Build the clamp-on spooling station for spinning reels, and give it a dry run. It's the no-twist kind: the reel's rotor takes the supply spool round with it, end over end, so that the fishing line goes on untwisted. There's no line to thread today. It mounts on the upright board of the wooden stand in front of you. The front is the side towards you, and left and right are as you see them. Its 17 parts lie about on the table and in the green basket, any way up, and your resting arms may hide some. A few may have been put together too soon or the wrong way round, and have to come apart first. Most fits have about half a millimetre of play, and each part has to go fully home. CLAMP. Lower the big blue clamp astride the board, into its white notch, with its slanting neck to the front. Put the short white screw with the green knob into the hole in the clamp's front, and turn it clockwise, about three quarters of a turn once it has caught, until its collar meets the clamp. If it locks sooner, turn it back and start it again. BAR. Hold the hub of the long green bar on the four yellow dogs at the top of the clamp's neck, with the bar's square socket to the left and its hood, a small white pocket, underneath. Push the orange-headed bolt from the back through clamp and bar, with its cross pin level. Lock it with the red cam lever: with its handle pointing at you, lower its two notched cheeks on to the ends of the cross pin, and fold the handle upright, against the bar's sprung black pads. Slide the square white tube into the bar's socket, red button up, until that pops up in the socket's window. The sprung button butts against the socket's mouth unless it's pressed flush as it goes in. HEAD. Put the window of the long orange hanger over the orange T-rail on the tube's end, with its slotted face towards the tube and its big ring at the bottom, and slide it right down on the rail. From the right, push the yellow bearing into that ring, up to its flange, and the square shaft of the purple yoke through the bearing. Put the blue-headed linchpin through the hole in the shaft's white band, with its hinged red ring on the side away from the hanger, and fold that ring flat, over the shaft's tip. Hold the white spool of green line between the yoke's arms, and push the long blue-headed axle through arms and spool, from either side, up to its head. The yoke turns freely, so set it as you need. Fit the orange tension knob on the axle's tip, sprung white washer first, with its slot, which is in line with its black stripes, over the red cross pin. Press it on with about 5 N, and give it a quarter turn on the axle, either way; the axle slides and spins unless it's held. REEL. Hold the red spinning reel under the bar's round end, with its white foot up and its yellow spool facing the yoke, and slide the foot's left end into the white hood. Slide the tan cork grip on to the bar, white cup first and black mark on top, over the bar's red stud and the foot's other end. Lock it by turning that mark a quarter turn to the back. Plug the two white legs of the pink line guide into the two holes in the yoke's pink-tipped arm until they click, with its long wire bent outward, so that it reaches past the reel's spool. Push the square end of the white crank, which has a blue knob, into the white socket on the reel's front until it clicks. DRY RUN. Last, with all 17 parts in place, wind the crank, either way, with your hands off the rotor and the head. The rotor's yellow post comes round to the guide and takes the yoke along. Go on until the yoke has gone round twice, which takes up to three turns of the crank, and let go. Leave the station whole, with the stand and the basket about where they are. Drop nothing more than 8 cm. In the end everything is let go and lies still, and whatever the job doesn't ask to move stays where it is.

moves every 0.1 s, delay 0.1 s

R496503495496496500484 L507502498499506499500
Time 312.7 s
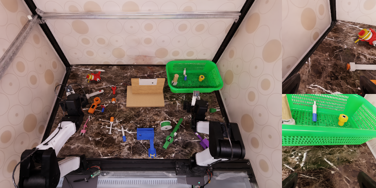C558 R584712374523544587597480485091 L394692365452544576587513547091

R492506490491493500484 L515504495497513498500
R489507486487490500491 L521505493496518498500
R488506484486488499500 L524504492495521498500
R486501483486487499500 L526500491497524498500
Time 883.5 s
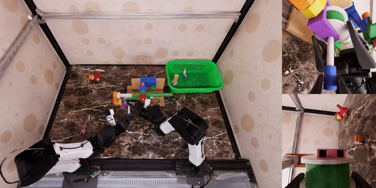C558 R477697358416503555507600505070 L479699338555526579547412496018

L503493507
L503494507502501500500
L503495507
L501499506
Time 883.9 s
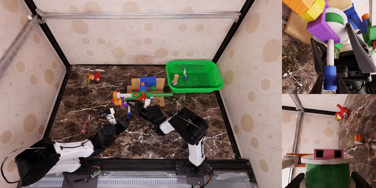C558 R476697358416503554507600505070 L479698339555526580548412496018

L500501505501502501500
L499501503
L498499503
L497498503500501502500
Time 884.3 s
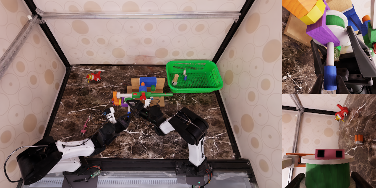C558 R476697358416503554507600505070 L479698341555526580547412496018

L498496504
L499494505501500501500
L501494506
L502494507
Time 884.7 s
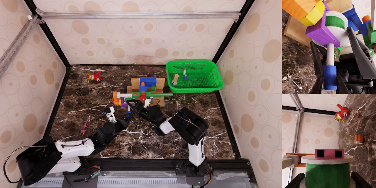C558 R476697358416503554507600505070 L479698341555526579547412496018

L503495508502501500500
L503496508
L501499506
L499501504501502501500
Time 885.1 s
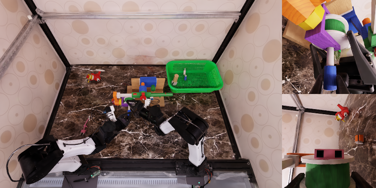C558 R476697358416503554507600506070 L479698343554526580547412496018

L499502502
L498500502
L497499503
L498497504
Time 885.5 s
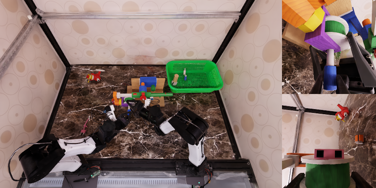C558 R476697358416503554507600505070 L479698344555525580547412496018

L498495505
L500495506
L502495507
L503496506502501501500
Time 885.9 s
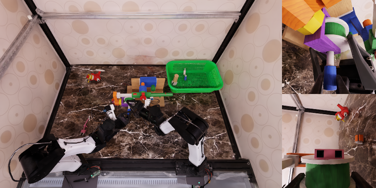C558 R476697358416503554507600505070 L479698345555526579547412496018

L503496507
L501499506
L499500505501502501500
L498499505
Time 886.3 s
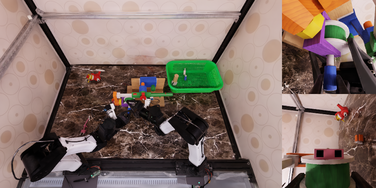C558 R476697358416503554507600505070 L479698346554526580547412496018

L497498504
L498496505
L499494506501500501500
L501494507
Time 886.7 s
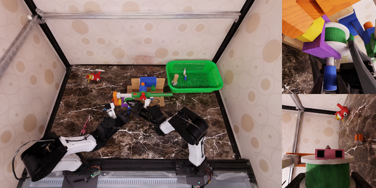C558 R476697358416503554507600505070 L479698347555526579547412496018

L502495507
L503495507
L503495508503501500500
L501498507502501500500
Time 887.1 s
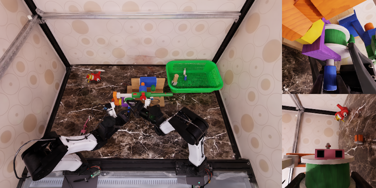C558 R477697358416503554507600505070 L479698348555526579548412496018

L499499507
L497498507501501501500
L496497507
L496495507
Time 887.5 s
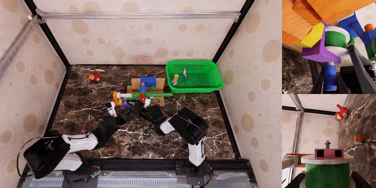C558 R477697358416503554507600505070 L479698349555525579547412495018

L497493508501499501500
L499493507
L500493506502498500500
L499493507503498500500
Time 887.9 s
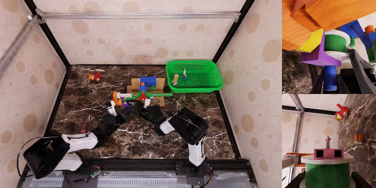C558 R476697358416503554507600505070 L479698350555526579548412496018

L499493507503497500500
L496495508503497500500
L493496508503496501500
L492497507502496501500
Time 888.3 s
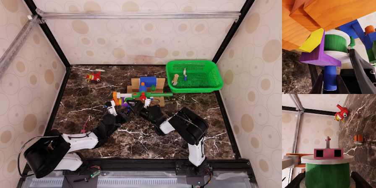C558 R477697358416503555507600505070 L479698350555526579548412496018

L491496507502496501500
L491494508502496500500
L491494508502496500500
L491494508502496500500
L491494508502496500500
L491494508502496501500
L492494507502496501500
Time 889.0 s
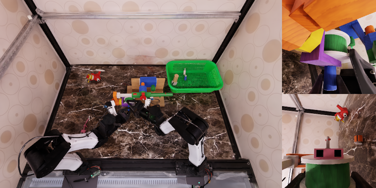C558 R477697358416503555507600505070 L479698351555526579548412496018

L500500500500500500500
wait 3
R501495503501501501490 L503506495498503501490
R503490508503503502490 L507512490496506502490
R503490507503503502514 L506513490496506502536
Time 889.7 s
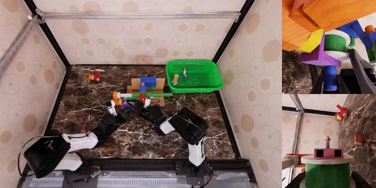C558 R477697358416503555507600505070 L479698351555526579548412495018

R503490506503503502510 L506513489496506503536
R504489506503503503509 L505516488495506503524
R504489505503503503500 L506519485493506504500
R508489499503503503500 L502522478492507505500
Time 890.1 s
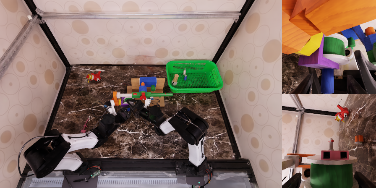C558 R477697358416503555507600506080 L478698351555526580548412496052

R511490493503503503500 L499524470491507506500
R513490489503503503500 L497521467492508505500
R512488489503503503500 L497519467493508504500
R509488492503502503500 L499515474494506503500
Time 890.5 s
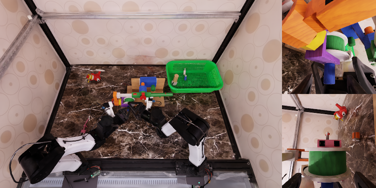C558 R479698355416503554507600505080 L476697348554527580549413496052

R507490496502502502500 L501512480495505503500
R505492499501502502500 L502511485496504502500
R504493500 L502513486496504502500
R503493500501502501500 L503514486495505502500
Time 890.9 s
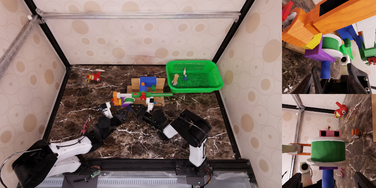C558 R481698352416503554507600505080 L474694347553524582547412495052

R503493499 L503512486496505502500
R502493499501501501500 L504511487496505502500
R503495499 L504512487496505502500
R503495501 L505515487495506503500
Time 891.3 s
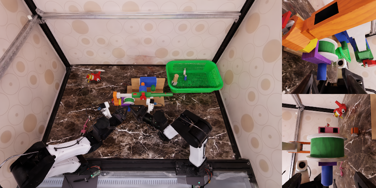C558 R481698351415504553508600505080 L472691347551521583546411494052

R502494502 L506517486495506503500
R502492503 L507519486494507503500
R502492503 L507520486494507504500
R502492503 L507520486494507504500
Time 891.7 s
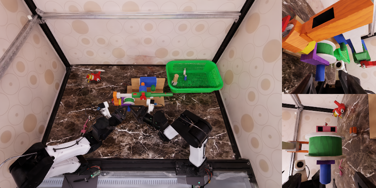C558 R482699350416505553508600504080 L472690347551520584545411493052

R502492503 L507520486494507504500
R501492503 L507518488494506503500
R501494502 L507513490496505502500
R501496502 L505507494497504501500
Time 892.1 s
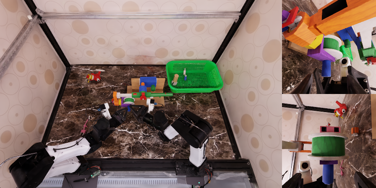C558 R482697350415503553507600506080 L473694345553525581548412495052

R501499502 L503504497
L501502499
hold
hold
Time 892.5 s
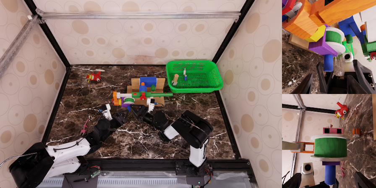C558 R482697351416502554507600506080 L473696344555527579548413496052

L499498501
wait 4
R500500500499500499500 L495505493499500503500
R501500501 L491512485497501506500
R501501501498500500500 L486514484497503509500
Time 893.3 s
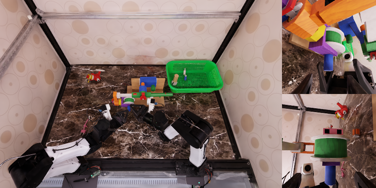C558 R482696351416502555506600506080 L473696343555527579548413496052

R501504501 L484515487498505513500
R503506504496502499500 L481511495500505516500
R506506507496504499500 L478507501501505518500
R508507504494506500464 L472505504501506520500
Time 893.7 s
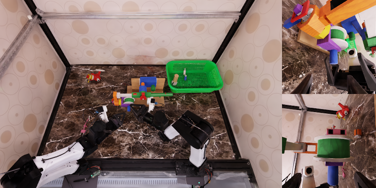C558 R482696351416501555506600506080 L468696340554531578555417495052

R509507500492508501464 L469502505502506521500
R511505499491509502481 L467497505502507521500
R512502499491510504500 L467496502502508522500
R514500504491511506500 L466496498501509521500
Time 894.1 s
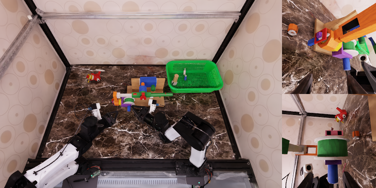C558 R484695351420502560504600503044 L455695343548538579568427494052

R517501507490512507500 L465497494501510521500
R519500509491514508500 L466496489501510519500
R522497511492515509500 L468495485500511518500
R521492507495516509500 L472493480499511516500
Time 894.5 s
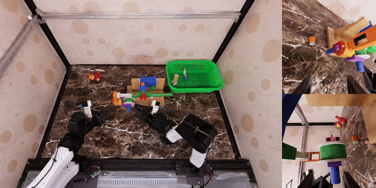C558 R488694352427502569498600496044 L441693343541544579580440492052

R520489504497517508500 L474491478498510515500
R510485492502514505500 L477488477496509513500
R501483483505511502500 L479488477493507511500
R493483477507510498500 L481480486489505508500
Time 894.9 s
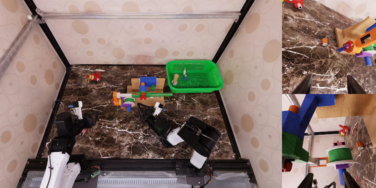C558 R491690351437497577491600496044 L429689339536550579587452491052

R490483476509510495500 L483474494486503506500
R496490486507509495500 L491482498488503503500
R493493492506511495500 L498488508484503502500
R487493494505513494500 L503491516479503502500
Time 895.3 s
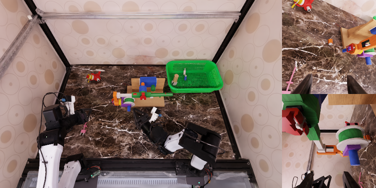C558 R487685341441492580493600505044 L423680338533561572590456497052

R481499496504515493500 L504487531476502503500
R480510499502516490500 L503492538475501505500
R489523508499518487500 L504502535474500506500
R494525512498519487500 L505506532475500507500
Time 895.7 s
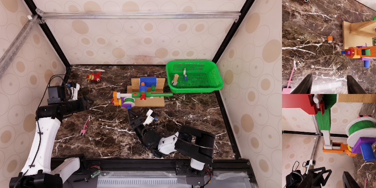C558 R480681338449489585495599510044 L425677350534576555591458502052

R498521511498515489500 L503507520481499505500
R498523509498514489500 L504513518481499506500
R498525508498513489500 L506517519480500507500
R496524506498511489500 L507514522483500507500
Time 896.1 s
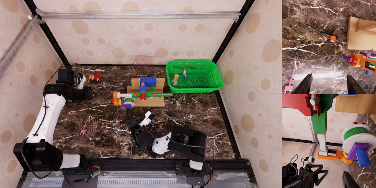C558 R479683341462491592501599510044 L428678360530587539593464508052

R496523505497511489500 L509522522483501507500
R496522505497511490500 L509525518482501508500
R495523505497511490500 L510523519484501507500
R496527504497511488500 L511529518483501508500
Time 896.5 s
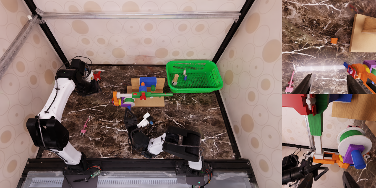C558 R478685342472493596505599509044 L432684370526593525595471510052

R497529503497512486500 L511533514482501509500
R497526502497511487500 L509528510484501509500
R497526501497511487500 L510532507484502509500
R497527501497511486500 L510534505483502510500
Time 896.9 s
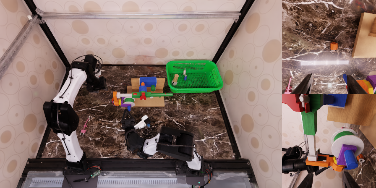C558 R477689342483495598511599507044 L438693379520597511597479511052

R498527501497510487500 L508531504485502509500
R498527501497509488500 L511536503485502509500
R498526502497508489500 L510536500486502509500
R497525502497506490500 L511534502488503509500
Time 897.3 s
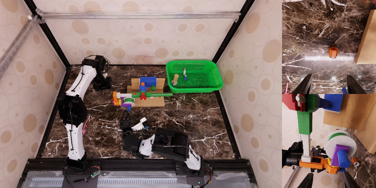C558 R476692342491497600515599505044 L442701383514599501599486509052

R497522502497504490500 L506526498490502507500
R500519503497503492500 L503524494490501506500
R501517505497503494500 L501521492490501506500
R501516507498503496500 L502522494491501506500
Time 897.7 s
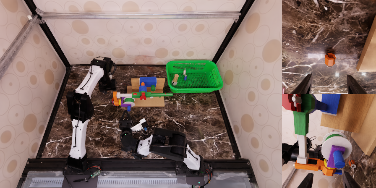C558 R476694342495498600517599503044 L446709385509599495599491507052

R501515508498503497500 L502523493491501506500
R501515508498502497500 L502521491491501505500
R501516507498502497500 L501518492492501505500
R501516508498502497500 L500516493493501505500
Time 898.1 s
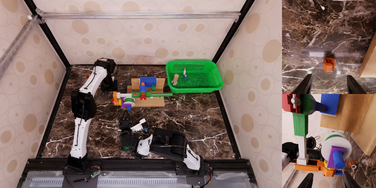C558 R477694342496498600515599502044 L448713385507599492600494505052

R502516508498502496500 L499516492492501505500
R501516508498502496500 L499514491493500504500
R502515505498501498500 L497512491493500504500
R502514503498500500500 L496509490493500504500
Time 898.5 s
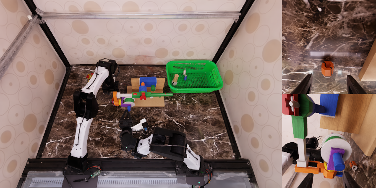C558 R477694343497498600512599502044 L448715386505599490600495505052

R502514503 L496509490494500503500
R502515503 L497509491494500503500
R502515503498500496500 L497509491494500503500
R502514503498500496500 L497509491494500503500
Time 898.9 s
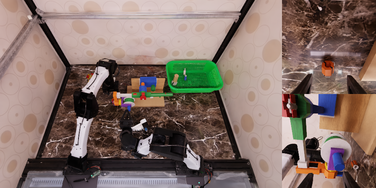C558 R477694343497498600509600502044 L448716385505599489600496505052

R502514503498500495500 L498507494496500502500
R501513503498500495500 L499501497
R501511502499500496500 L500497500
R500509501499500497500 L500497500
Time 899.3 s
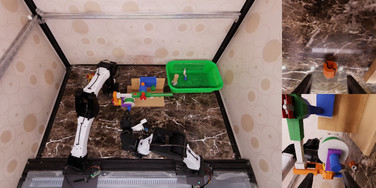C558 R478695344498499600510600501044 L447718383502599484600498505052

R500506500 L500497501
R500503500 L500498501
L500498501
L500498501
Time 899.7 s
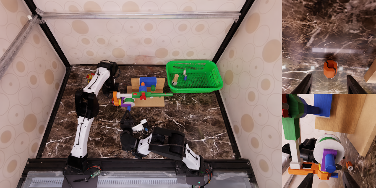C558 R478697344498500600512599500044 L447718383502599484600499505052

L501498501
L500498501
L500498501
L501498501
L500498501
L500498501
L500498501
L500498500
L500498500
L500498500
L500497500
L500497500
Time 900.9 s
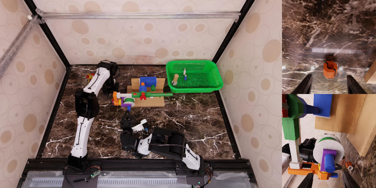C558 R478697344498500600512599500044 L447719383502599484600498505052

L500497500
hold
hold
hold
hold
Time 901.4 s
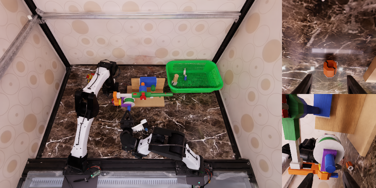C558 R478697344498500600512599500044 L447718383502599485600498505052

R497499506500499498500
R495499511500497496500
R494499511500497496500
R493500511500498496500
R493500509500498497500
R493500509500499497500
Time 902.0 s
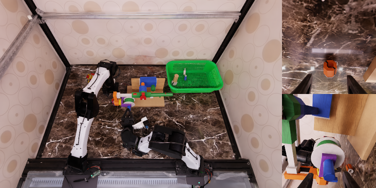C558 R479698347498500600513599500044 L447718383502599485600498505052

R496497510
R496496509500500499500
R497495509500501500500
R497495507
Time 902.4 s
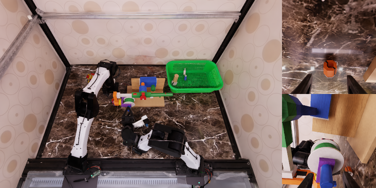C558 R479698350498501600514599500044 L447718383502599485600498505052

R496495505
R495496503
R494496501
R494496501
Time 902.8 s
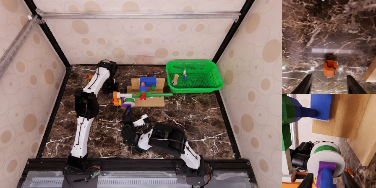C558 R480698351499501600515599499044 L447718383502599485600498505052

R494496501
R494496501
R496497501
R498498500
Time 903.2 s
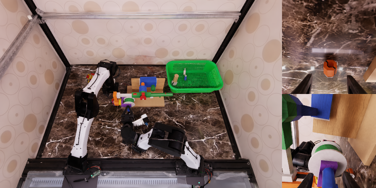C558 R479698352499500600514599500044 L447718383502599485600498505052

hold
hold
R499498500500500501494
R499498500500500501494
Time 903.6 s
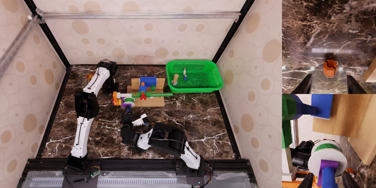C558 R478698352499501600515599499043 L447718383502599485600498505052

R500498500500500501488
R500498499500500500488
R500498499500500500488
R500498499500500500488
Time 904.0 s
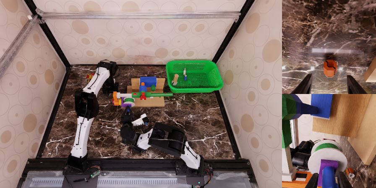C558 R478698352499501600515599499025 L447718383502599485600498505052

R501498500501500501488
R501498500501500501489
R501498500501500501490
R500499499500500500490
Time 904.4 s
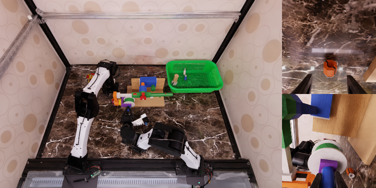C558 R478698352499501600514599499018 L447718383502599485600498505053

R501499500500500500494
R501499500500500500494
R501499500500500500494
R500499500500500500504
